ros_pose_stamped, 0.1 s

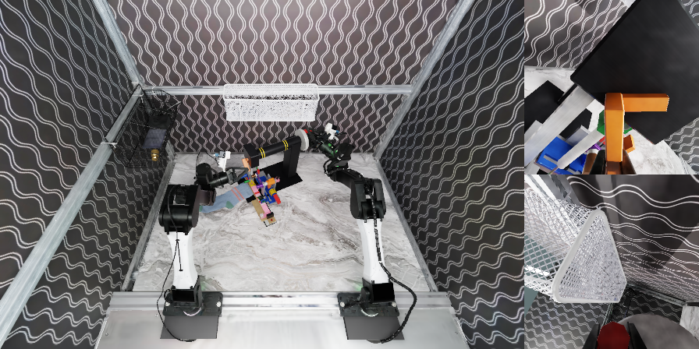R 645 -142 259, 61 71 35, 34 16 -93, 19. L 493 141 165, 44 -90 0, -65 -32 69, 10. Camera -125 62 900, 63 0 -78, 0 -100 0
right_pose: {position: {x: 0.6449, y: -0.1419, z: 0.2585}, orientation: {x: -0.550, y: 0.157, z: -0.342, w: 0.746}}
right_gripper: {position: 0.0194}
left_pose: {position: {x: 0.4926, y: 0.1412, z: 0.1649}, orientation: {x: 0.697, y: -0.125, z: 0.416, w: 0.571}}
left_gripper: {position: 0.0099}

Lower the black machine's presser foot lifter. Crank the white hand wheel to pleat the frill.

right_pose: {position: {x: 0.6437, y: -0.1407, z: 0.2605}, orientation: {x: -0.551, y: 0.154, z: -0.341, w: 0.746}}
right_gripper: {position: 0.0110}
left_pose: {position: {x: 0.4976, y: 0.1442, z: 0.1602}, orientation: {x: 0.676, y: -0.208, z: 0.482, w: 0.516}}
left_gripper: {position: 0.0000}
